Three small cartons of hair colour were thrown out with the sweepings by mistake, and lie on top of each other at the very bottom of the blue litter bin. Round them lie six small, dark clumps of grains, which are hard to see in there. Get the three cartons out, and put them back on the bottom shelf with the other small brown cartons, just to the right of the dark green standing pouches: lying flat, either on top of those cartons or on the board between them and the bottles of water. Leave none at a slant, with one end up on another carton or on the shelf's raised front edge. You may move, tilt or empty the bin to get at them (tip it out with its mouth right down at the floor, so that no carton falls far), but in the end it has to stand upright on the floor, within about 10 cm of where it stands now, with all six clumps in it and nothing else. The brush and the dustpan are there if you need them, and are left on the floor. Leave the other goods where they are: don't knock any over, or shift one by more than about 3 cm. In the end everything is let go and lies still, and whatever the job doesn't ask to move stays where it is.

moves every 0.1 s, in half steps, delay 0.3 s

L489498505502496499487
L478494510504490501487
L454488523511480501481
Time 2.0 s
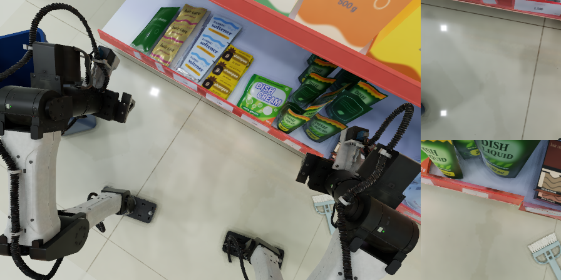C577 R569641267514589544596500471094 L441641310515588545594502465094

L432480533515472502487
L443480532515476502494
L439476535518474503487
L435472541522472504487
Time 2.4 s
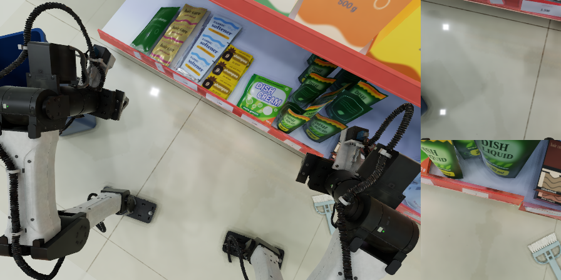C577 R569641267514589544596500471094 L436640311512587548596502472070

L433472541521472502493
L427472545521470502500
L424474548521470502500
L426476547519470503500
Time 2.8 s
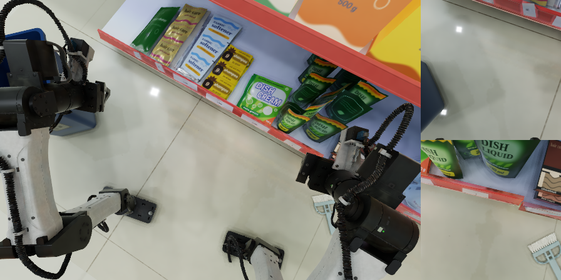C577 R569641267514589543596500471094 L426638315503584554599506485057

L421476551520470505500
L417476552522472504500
L411474554522472504500
L437474542519480503500
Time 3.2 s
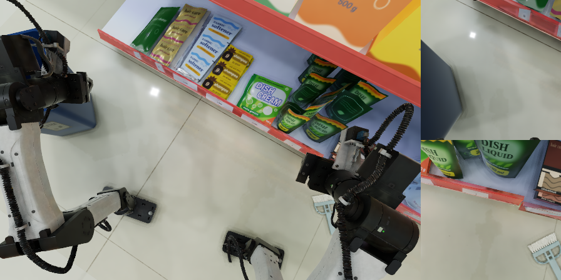C577 R569641267514589543596500471094 L415638320495581559600507499057

L445474540519482503500
L450472537519484503500
L444472536519482503500
L448474535518484503500
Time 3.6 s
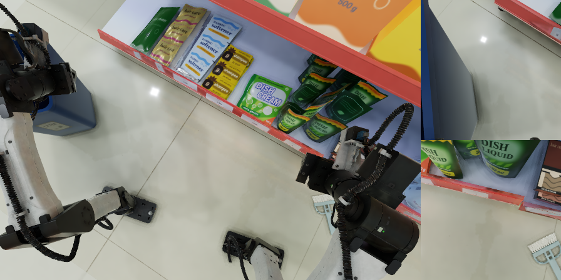C577 R569641267514589543596500471094 L405638326487578561599508511057

L457474531516486504500
L464472527516488504500
L467470524516490504500
L467470524516490504500
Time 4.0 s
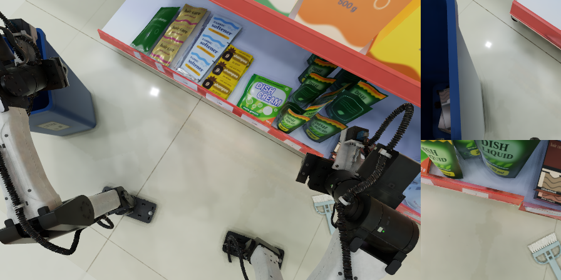C577 R569641267514589543596500471094 L399638329483576563598508517057

L467472522514490505500
L469472523513490503500
L469472521513490503500
L474472518513492503500
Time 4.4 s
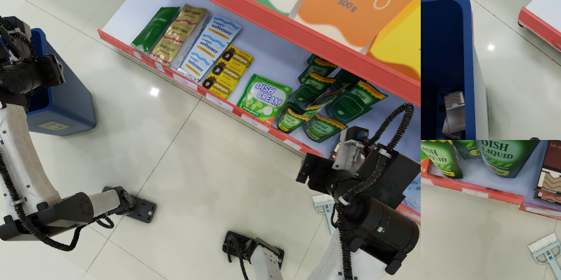C577 R569641267514589543596500471094 L396638330481575564598508520057

L480474516513492503500
L485472514511494503500
L487474514511494503500
L487476512511496503500
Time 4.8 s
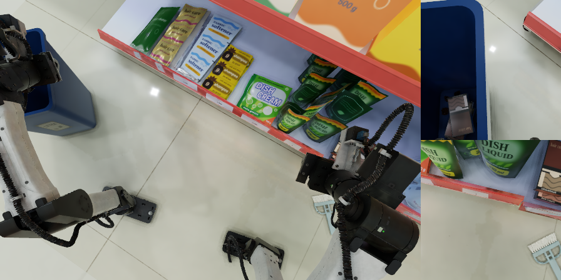C577 R569641267514589543596500471094 L394637331479574564597508522057

L487476512509496504500
L488478510509496504500
L490484507507496502500
L495494504
